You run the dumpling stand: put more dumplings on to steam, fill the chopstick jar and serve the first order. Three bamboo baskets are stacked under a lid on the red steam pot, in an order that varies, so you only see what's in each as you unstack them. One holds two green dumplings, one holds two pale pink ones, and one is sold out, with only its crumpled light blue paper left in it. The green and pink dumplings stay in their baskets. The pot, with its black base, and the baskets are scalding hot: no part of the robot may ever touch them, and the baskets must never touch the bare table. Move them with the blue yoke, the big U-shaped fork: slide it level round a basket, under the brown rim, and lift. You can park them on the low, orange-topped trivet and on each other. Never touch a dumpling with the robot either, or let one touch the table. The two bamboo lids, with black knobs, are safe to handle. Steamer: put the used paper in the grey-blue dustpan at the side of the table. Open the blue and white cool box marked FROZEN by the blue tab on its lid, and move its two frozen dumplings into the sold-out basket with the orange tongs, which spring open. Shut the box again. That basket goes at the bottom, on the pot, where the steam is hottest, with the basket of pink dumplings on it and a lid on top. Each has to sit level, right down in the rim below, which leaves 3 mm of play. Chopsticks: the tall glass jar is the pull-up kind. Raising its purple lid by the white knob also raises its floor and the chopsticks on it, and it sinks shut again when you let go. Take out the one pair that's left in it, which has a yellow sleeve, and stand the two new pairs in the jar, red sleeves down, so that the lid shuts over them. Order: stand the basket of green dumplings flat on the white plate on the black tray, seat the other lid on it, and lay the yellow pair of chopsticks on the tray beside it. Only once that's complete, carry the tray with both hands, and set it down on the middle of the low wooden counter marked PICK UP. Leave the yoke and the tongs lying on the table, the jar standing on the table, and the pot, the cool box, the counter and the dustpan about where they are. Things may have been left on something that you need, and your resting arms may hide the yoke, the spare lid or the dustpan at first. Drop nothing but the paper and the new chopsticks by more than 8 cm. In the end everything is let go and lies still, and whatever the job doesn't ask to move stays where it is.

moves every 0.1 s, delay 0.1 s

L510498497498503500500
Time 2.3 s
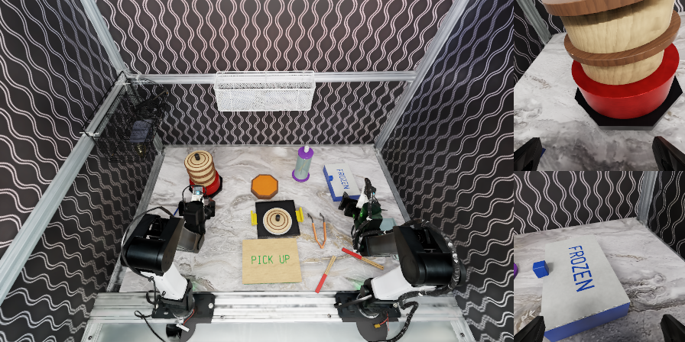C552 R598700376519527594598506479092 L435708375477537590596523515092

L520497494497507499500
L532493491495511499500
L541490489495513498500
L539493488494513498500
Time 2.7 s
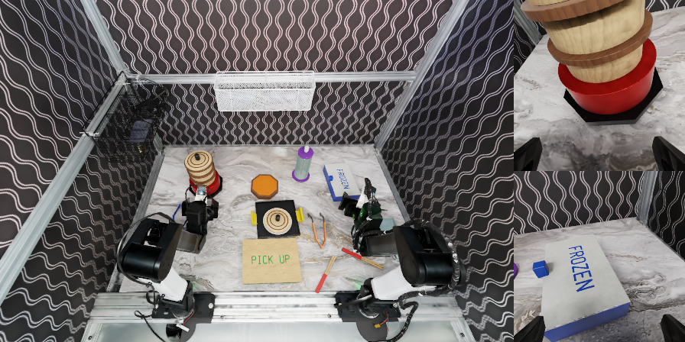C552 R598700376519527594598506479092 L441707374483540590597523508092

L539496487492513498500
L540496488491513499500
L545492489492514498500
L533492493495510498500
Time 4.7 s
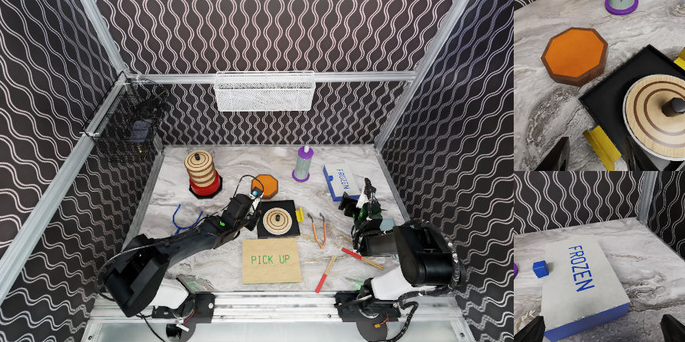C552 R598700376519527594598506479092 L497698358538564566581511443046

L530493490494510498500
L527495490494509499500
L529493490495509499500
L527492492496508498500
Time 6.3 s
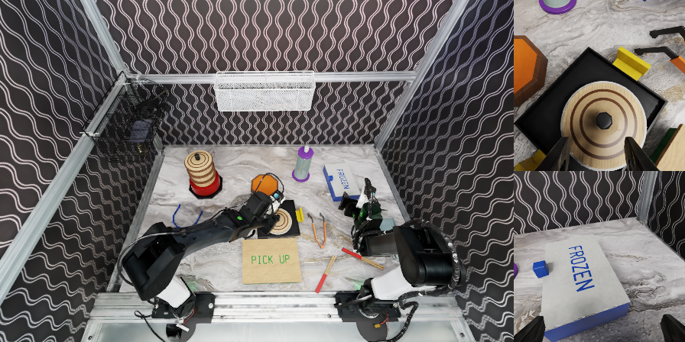C552 R598700376519527594598506479092 L514699351550571549568502427046

L508493503502501497500
L507492503502501497500
L506492502502501498500
L504495501
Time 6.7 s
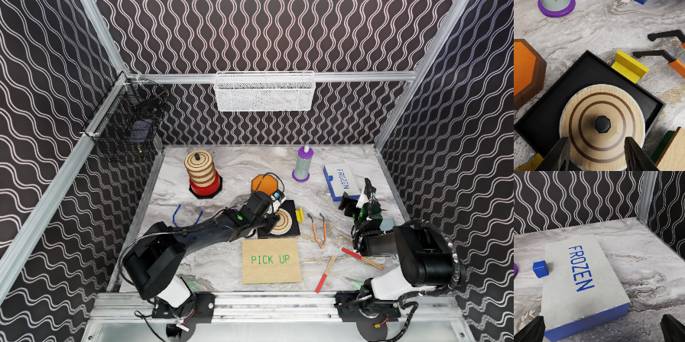C552 R598700376519527594598506479092 L515698352551570549568502427046

L502498500
hold
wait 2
L503507502
L507513505
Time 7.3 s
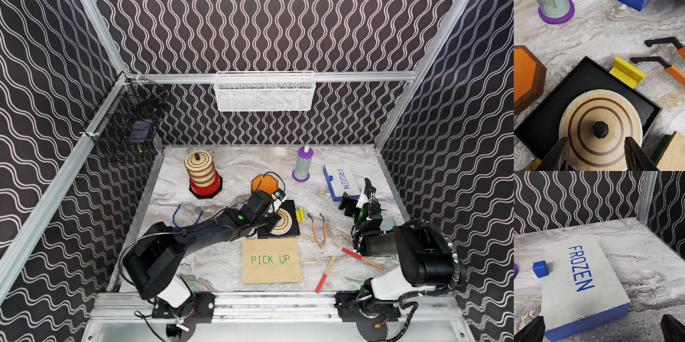C552 R598700376519527594598506479092 L516697352552569550568501426046

L510519507
L510518507
L508510507
L506506506
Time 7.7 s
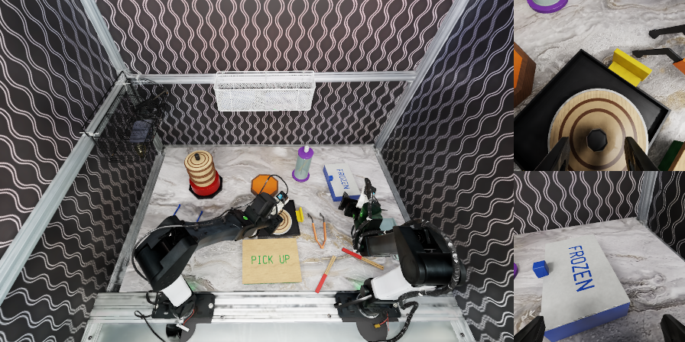C552 R598700376519527594598506479092 L518704353551571548567501426046

L504506504
L502508503
L499510501
L497510500
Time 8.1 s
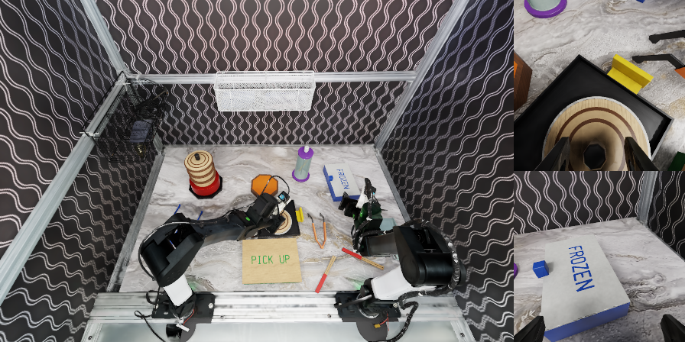C552 R598700376519527594598506479092 L520706355553569549567501426046

L496512499
L494516498
L493518497
L492517496498499502500
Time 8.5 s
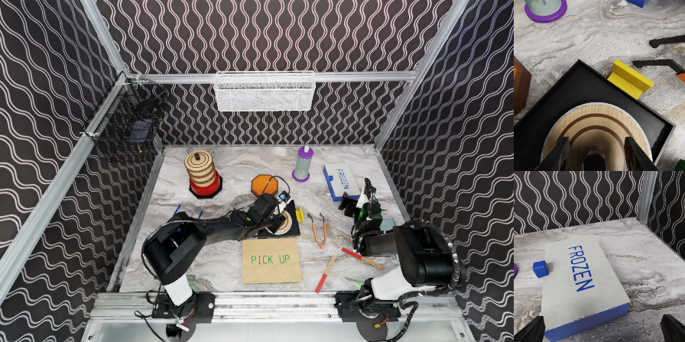C552 R598700376519527594598506479092 L521706356554568550567501426046

L493513496
L493510496
L493510496
L493511496498499502500
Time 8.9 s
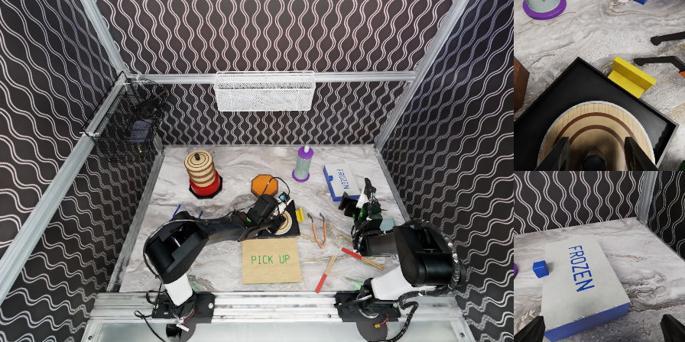C552 R598700376519527594598506479092 L521707356554568550567501426046

L492511496498499502500
L493509497498499502465
L495506498499499501465
L498502500499499501482
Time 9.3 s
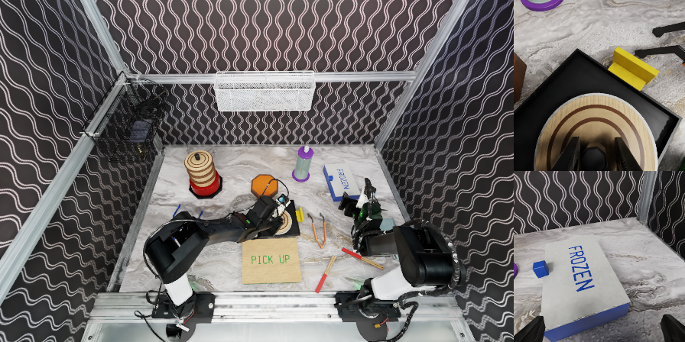C552 R598700376519527594598506479092 L520709355553569549567501426023

L498502500499499501494
L498502500499499501494
L498502500499499501493
L498502499
L498502499
L499502499
L499502499
L499502499
L499502499
L499502499
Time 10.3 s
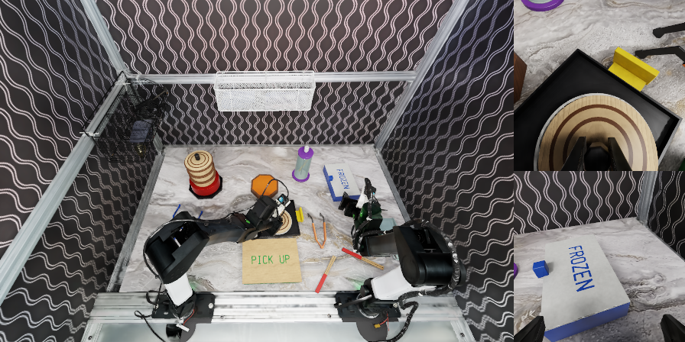C552 R598700376519528594598506479092 L520709355553569549567501426018

L499502499
L499502499
L499502499
L499502499
L499502499
L499502499
L499502499
L499502499
L499502499
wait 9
L499488499
L498474499
L494464509500496500490
L491453519502493498490
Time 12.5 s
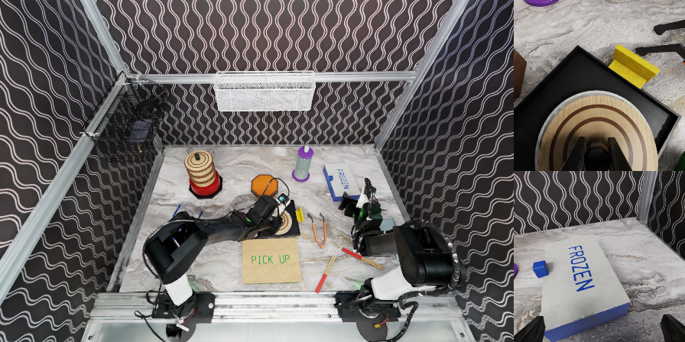C552 R598700376519528594598506479092 L519709354551572547568501426018

L489454534505488495504
L487454547509484493500
L488458547511484492490
L488461548511484492490
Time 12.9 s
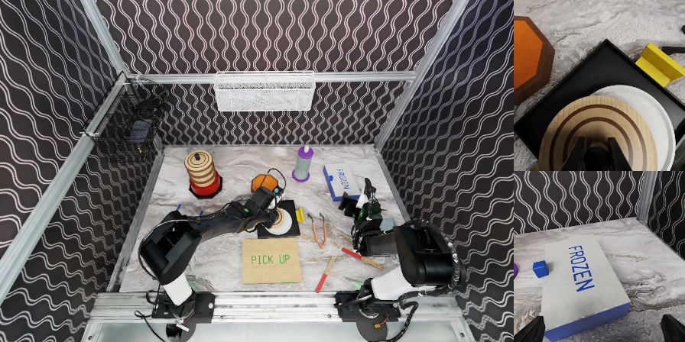C552 R598700376519528594598506479092 L512705359542577549576500435018

L488463550511483493504
L487466551511483493500
L485468553511483494490
L483470552510483494490
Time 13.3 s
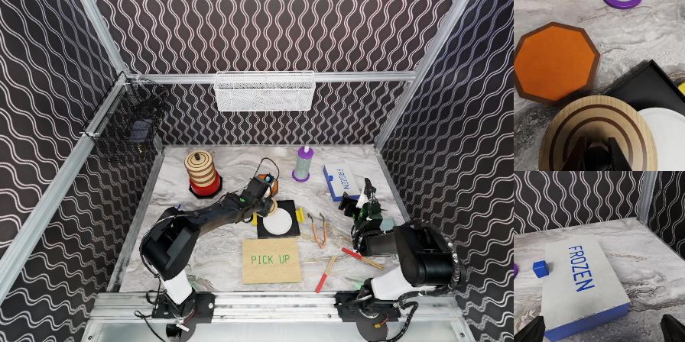C552 R598700376519528594598506479092 L505703370532576556586501449018

L483469552511483494504
L482470553511483494500
L482471553511483495490
L481471553511483495490
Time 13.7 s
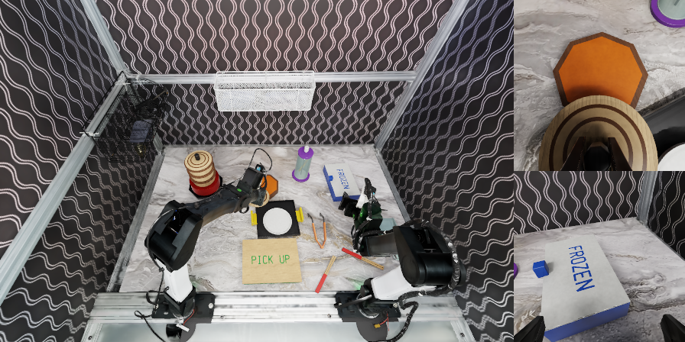C552 R598700376519528594598506479092 L497702381522577561594501465018

L480473554512483496504
L479475553512483496500
L480476553512483496490
L481478554511483497490
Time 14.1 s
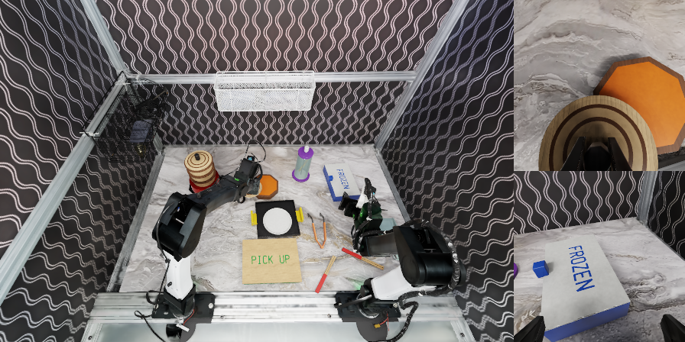C552 R598700376519528594598506479092 L489703393510576564598502482018

L481479555512482497504
L482480555512482497500
L481484554512482497490
L481486554511482498490
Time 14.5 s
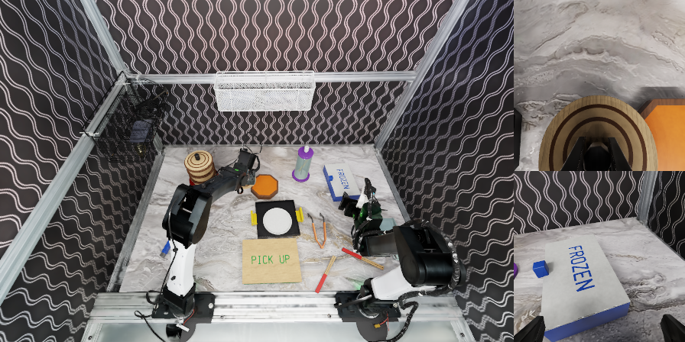C552 R598700376519528594598506479092 L483705406499576565600503499018

L482487553511482498504
L486490549511484498500
L489491542511486498490
L491491536511488499490
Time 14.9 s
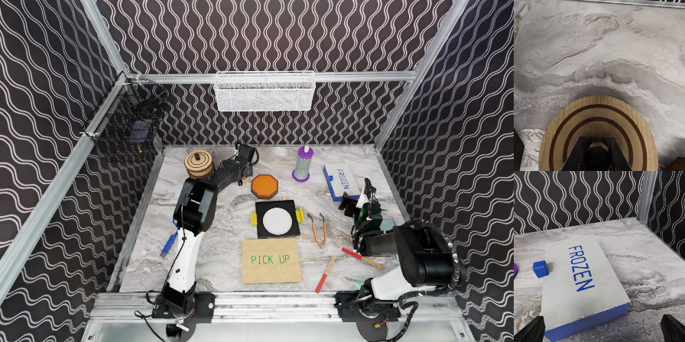C552 R598700376519528594598506479092 L478711418488576564599503515018

L493487531511490499504
L495486526512493499500
L497485521511496498490
L498488518511497498490
